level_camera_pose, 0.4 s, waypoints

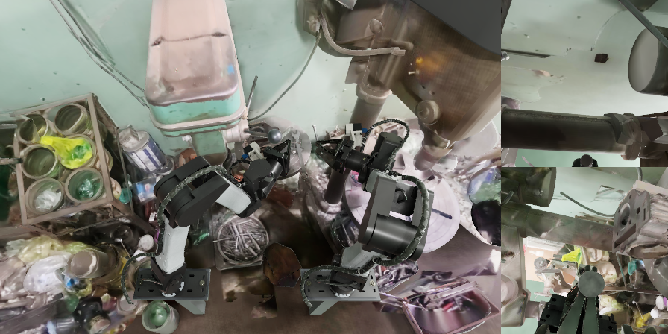R 187 675 526, -85 9 52, 19 97 15, 43. L 96 693 558, 50 -6 86, -17 -99 3, 4. Camera 817, -2 83 56, 100 3 0
R547669382415509552519597515043 L524673390550494586483401503004

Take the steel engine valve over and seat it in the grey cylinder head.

R534672390416509553520597514042 L524673390550494586484401503000
